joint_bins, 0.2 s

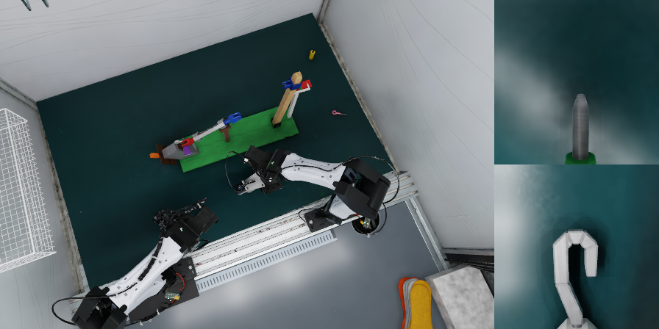R joints 41 90 46 -40 -10 -52, 182 -106 15, -2 20 -98, 100 7 0, 21. L joints -61 69 37 -61 -13 -101, 108 188 45, 17 15 -97, 64 -77 0, 14. Camera 9 12 1093, 23 -8 -97, -34 -94 0

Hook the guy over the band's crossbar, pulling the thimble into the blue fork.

128 121 134 117 128 130 0 128 128 128 128 128 128 0
